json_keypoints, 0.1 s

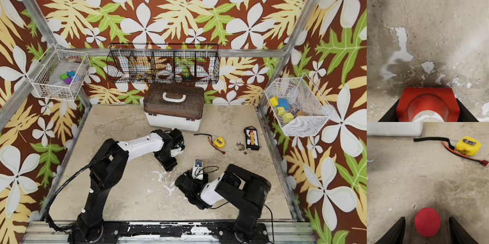R 267 -131 23, 85 -12 -52, -14 -99 1, 58. L 301 28 22, -2 1 -100, -77 -64 1, 60. Camera -108 -60 898, 62 0 -78, 0 -100 0
{"right": {"points": [164.8, -115.9, 85.4, 271.8, -92.0, 23.0, 261.2, -169.2, 23.9]}, "left": {"points": [302.7, 26.8, 142.4, 269.7, 2.7, 22.7, 331.4, 53.6, 22.2]}}

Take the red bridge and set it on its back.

{"right": {"points": [165.7, -116.0, 86.4, 269.7, -113.4, 24.2, 265.0, -147.9, 24.6]}, "left": {"points": [301.5, 28.0, 140.7, 260.5, -3.4, 21.1, 338.3, 62.0, 20.4]}}
